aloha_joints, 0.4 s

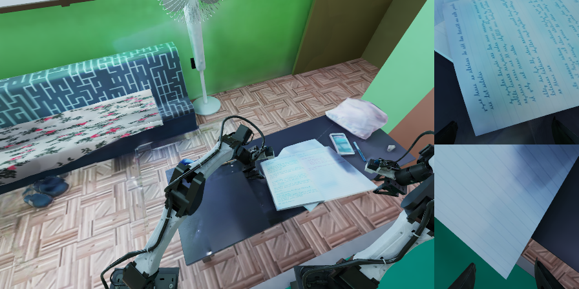R joints -47 128 105 -72 -18 -106, 321 -573 52, 19 27 -94, 86 -52 2, 57. L joints -36 150 133 -46 39 50, 421 -124 44, -8 -71 -70, -100 10 1, 92. Camera -40 50 802, 62 2 -79, -1 -100 -3
[-0.620, 2.621, 2.316, -0.800, 0.681, 0.872, 1.00, -0.817, 2.231, 1.840, -1.265, -0.320, -1.859, 0.62]

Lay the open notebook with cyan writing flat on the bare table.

[-0.621, 2.636, 2.308, -0.792, 0.677, 0.872, 1.00, -0.817, 2.266, 1.829, -1.257, -0.325, -1.861, 0.61]
